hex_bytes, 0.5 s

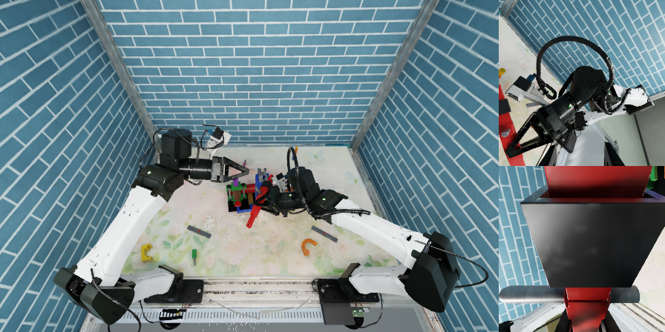R 29 629 353, -84 51 17, 50 86 -10, 18. L -21 448 355, 97 22 10, 23 -78 -57, 40. Camera 861, 0 77 64, 100 1 0

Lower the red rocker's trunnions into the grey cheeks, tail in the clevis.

9445EE6DFAAA8F4765FFF80080080080080080090E
